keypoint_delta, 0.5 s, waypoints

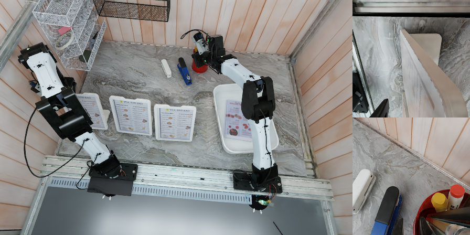R 109 798 765, -47 56 68, 82 0 57, 19. L -417 737 451, 0 100 -8, 9 8 99, 49. Camera 921, 2 89 46, 100 -2 0

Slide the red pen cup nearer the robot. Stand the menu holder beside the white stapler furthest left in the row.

R500500502502500502494500497 L500500499501501503500499494
